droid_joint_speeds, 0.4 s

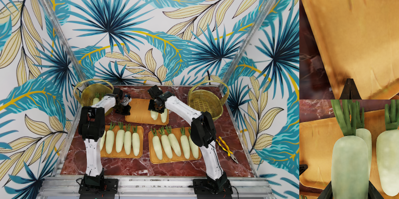R joints 36 128 114 -51 4 45, 442 4 93, 36 19 -91, -13 -96 -25, 49. L joints -7 125 92 -44 22 8, 450 184 17, 15 -40 -90, -33 -88 34, 0. Camera -100 37 889, 62 0 -79, 0 -100 1

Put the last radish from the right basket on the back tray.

[0.04, 0.31, 0.27, 0.10, -0.01, 0.01, 0.70, 0.00, 0.00, 0.00, 0.00, 0.00, 0.00, 1.00]
